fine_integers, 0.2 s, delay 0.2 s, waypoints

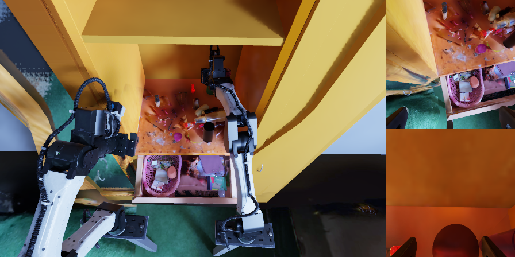R 681 -95 134, 83 8 -55, 8 -100 -2, 66. L 220 196 282, 64 -12 -76, -16 -99 2, 94. Camera -127 -37 895, 54 2 -84, 5 -100 2
68064,-9512,13417,-27160,-1025,-14628,6554,21953,19620,28151,28692,-2252,10665,9400

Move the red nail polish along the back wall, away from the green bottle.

63476,-10539,19954,-27054,-1106,-14916,6616,25443,16988,26788,27930,-2697,12212,7300
